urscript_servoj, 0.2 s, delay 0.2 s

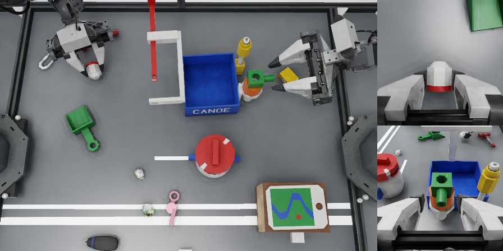R joints -66 -8 63 93 59 -142, 155 -195 142, -7 93 -37, 100 8 1, 45. L joints 59 22 22 -26 69 142, 224 232 32, -48 -18 -86, -37 93 1, 32. Camera -158 -16 821, 29 1 -96, 0 -100 -1
servoj([-1.1522, -0.1347, 1.1051, 1.6214, 1.0259, -2.4820]) # right
rq_move(79) # right
servoj([1.0278, 0.3862, 0.3851, -0.4532, 1.1959, 2.4734]) # left
rq_move(130) # left

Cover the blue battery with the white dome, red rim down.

rq_move(75) # right
servoj([1.0320, 0.3915, 0.3832, -0.4614, 1.1858, 2.4865]) # left
rq_move(255) # left
